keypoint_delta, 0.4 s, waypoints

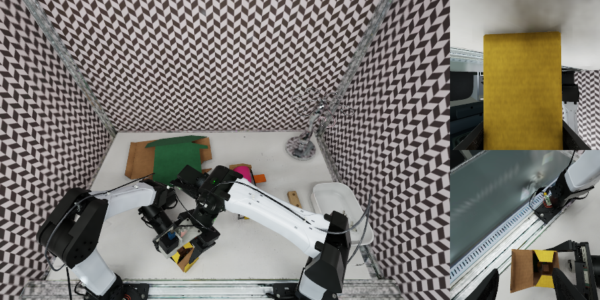R -110 567 127, -47 71 -52, -73 1 68, 59. L -148 711 158, 62 45 -64, 72 -1 69, 64. Camera 797, -1 77 64, 100 1 0

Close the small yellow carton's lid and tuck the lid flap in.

R501520498502498497496499503 L500500500496500496505500505
